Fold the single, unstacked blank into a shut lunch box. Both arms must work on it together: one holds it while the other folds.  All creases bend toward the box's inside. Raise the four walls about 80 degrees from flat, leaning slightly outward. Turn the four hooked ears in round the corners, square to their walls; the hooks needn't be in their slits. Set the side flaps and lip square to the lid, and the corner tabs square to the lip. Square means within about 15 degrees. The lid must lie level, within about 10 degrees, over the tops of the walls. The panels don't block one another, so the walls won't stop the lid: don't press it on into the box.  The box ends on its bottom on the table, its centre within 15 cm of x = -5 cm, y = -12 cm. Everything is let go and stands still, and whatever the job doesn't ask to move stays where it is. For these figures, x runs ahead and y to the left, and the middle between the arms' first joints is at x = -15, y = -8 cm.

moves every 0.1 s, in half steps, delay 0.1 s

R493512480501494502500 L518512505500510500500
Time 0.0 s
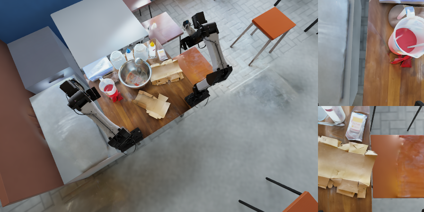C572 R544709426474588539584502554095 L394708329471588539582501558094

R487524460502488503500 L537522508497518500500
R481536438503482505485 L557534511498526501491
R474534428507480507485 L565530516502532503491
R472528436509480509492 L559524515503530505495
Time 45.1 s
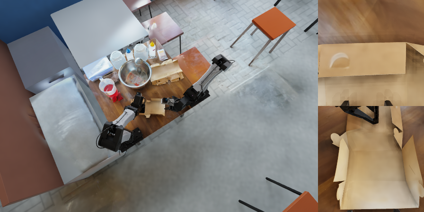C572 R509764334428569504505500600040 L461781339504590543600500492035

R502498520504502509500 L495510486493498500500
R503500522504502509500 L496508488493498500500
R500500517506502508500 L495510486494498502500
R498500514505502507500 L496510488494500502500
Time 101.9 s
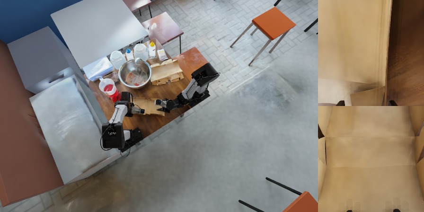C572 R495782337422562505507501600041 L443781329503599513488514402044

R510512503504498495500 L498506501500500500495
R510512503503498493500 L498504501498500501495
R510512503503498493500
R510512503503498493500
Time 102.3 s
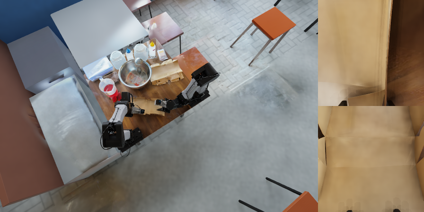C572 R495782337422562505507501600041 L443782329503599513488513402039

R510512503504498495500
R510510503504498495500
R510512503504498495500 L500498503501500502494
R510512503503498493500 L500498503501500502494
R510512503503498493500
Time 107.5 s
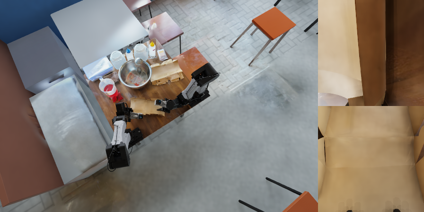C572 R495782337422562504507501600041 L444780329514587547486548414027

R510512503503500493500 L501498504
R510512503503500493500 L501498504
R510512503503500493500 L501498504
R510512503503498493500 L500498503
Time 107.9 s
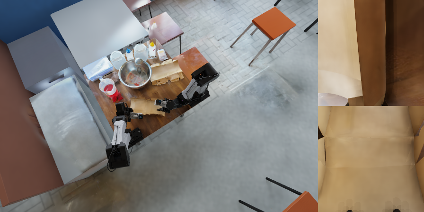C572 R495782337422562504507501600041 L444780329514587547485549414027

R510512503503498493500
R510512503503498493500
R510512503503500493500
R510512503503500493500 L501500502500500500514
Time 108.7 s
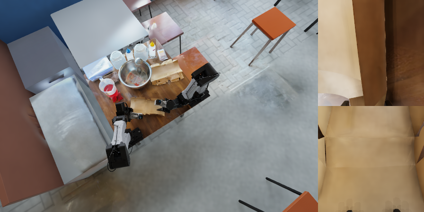C572 R495782337422562504507501600041 L444780330514587548483550415032

R510512503503498493500
R510512503503500493500
R510512503503500493500
R510512503503500493500 L497500495496496501508
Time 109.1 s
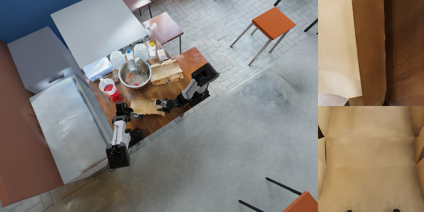C572 R495782337422562504507501600041 L444780330514587548484550415030

R510512503503498493500 L496502491491494501508
R510512503503498493500 L493502483476490504515
R510512503503498493500 L488502476462486509512
R510512503503500493500 L488504472456486511516
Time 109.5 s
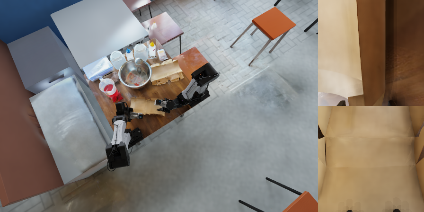C572 R495782337422562504507501600041 L444780329513590542487543411048

R510512503503500493500 L488504469459488511510
R510512503503500493500 L490502468464490511505
R510512503503498493500 L492502464464492511500
R510512503503498493500 L495496469456492511500
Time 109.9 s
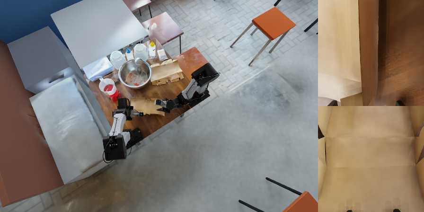C572 R495782337422562504507501600041 L443781326508596525489526404058

R510512503503498493500 L501490473452492512500
R510512503503498493500 L503486481449494514500
R510512503503500493500 L505486479449494514500
R510512503503500493500 L501488484456496511500
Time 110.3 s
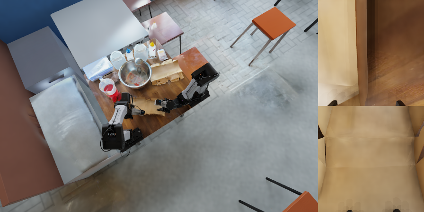C572 R495782337422562504507501600041 L445780325504600502490502400058

R510512503503500493500 L499490488464496511500
R510512503503498493500 L499490491471498508500
R510512503503498493500 L500494497482502505500
R510512503503498493500 L498496501491504504500
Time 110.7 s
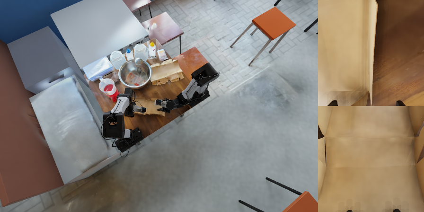C572 R495782337422562504507501600041 L446780325502599488493488401058

R510512503503500493500 L498496501495506503500
R510512503503500493500 L498496501498504504500
R510512503503500493500 L498494501498504504500
R510512503503498493500 L497494502
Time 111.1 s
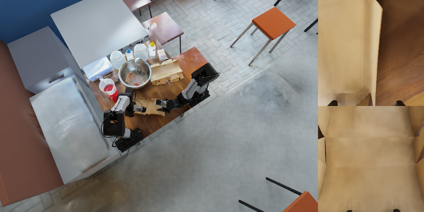C572 R495782337422562504507501600041 L446780325502599487492487401058

R510512503503498493500 L496494501
R510512503503498493500 L496494501
R510512503503498493500 L496494501
R510512503503500493500 L496496501
R510512503503500493500 L498498497
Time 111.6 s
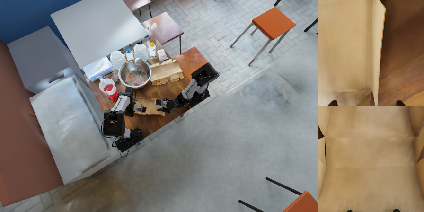C572 R495782337422562504507501600041 L446780326501599487492488401058

R510512503503500493500 L499500496
R510512503503498493500 L499500496
R510512503503498493500
R510512503503498493500
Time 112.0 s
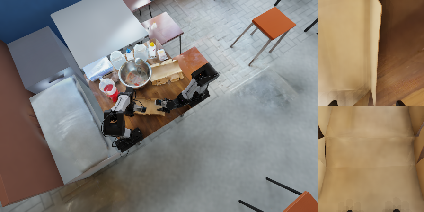C572 R495782337422562504507501600041 L446779325500599486491486401058

R510512503503500493500
R510512503503500493500
R510512503503500493500 L500500493
R510512503503498493500 L499500481
R510512503503498493500 L498500480
R510512503503498493500 L500498478
R510512503503498493500 L499498481
R510512503503500493500 L500496483
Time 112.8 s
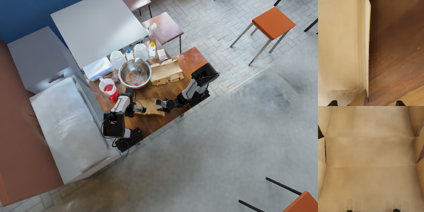C572 R495782337422562504507501600041 L446779324500599486491486401058

R510512503503500493500 L499496481
R510512503503500493500 L499494481
R510512503503498493500 L498494480
R510512503503498493500 L497496478
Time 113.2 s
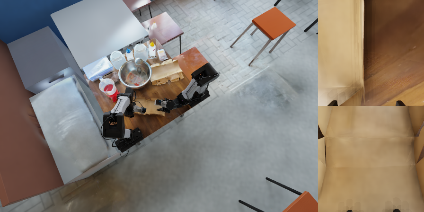C572 R495782337422562504507501600041 L446778324500599487491487401058

R510512503503498493500 L496498476
R510512503503500493500 L494500475
R510512503503500493500 L493502473
R510512503503500493500 L489502471
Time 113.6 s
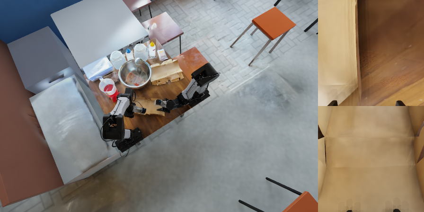C572 R495782337422562504507501600041 L446777323500599488491488401058

R510512503503498493500 L491502472
R510512503503498493500 L491502477
R510512503503498493500 L495502482
R510512503503498493500 L496504483
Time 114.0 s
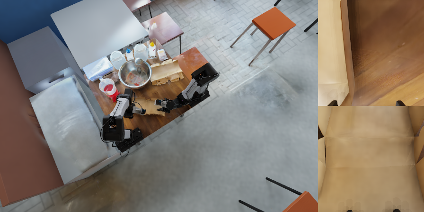C572 R495782337422562504507501600041 L445777321500599487490487401058

R510512503503500493500 L495504486
R510512503503500493500 L495504486
R510512503503500493500 L496502488
R510512503503498493500 L498500494
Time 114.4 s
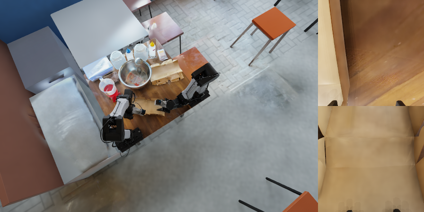C572 R495782337422562504507501600041 L444777320500599486491486401058

R510512503503498493500
R510512503503498493500
R510512503503500493500
R510512503503500493500 L500500507
R511514505503500493500 L501498516
R511514505503498493500 L503484522
R511514505503498493500 L503468529
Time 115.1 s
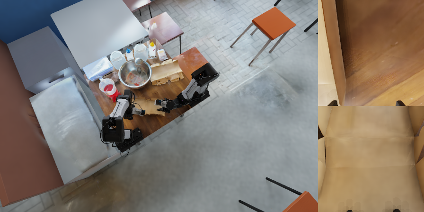C572 R495782337422562504507501600041 L444777320500599486491486401058

R511514502503498493500 L503450532
R511514502503498493500 L504442527
R510514503503500493500 L494454526507498495491
R511514505503500493500 L483466531517498493491
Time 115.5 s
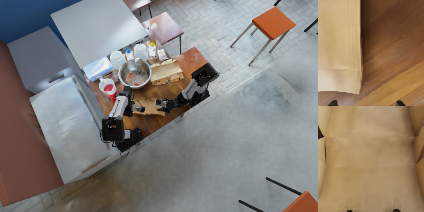C572 R495782337422562504507501600041 L444771324500599488491488401056

R511514505503500493500 L475474542526498489465
R510514503503498493500 L480474551532500487470
R510514503503498493500 L487478555531504485484
R510514503503498493500 L492482555530504487500
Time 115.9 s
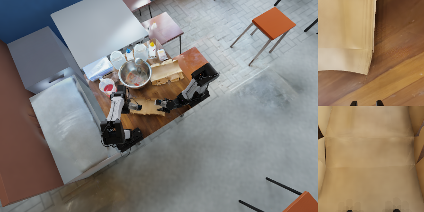C572 R495782337422562504507501600041 L439767328504600498494498400019

R512514504503500493500 L497484548525506490500
R512514504503500493500 L499484547525504490500
R511514505503500493500 L499484544525504490500
R511514505503498493500 L497484544525502490500
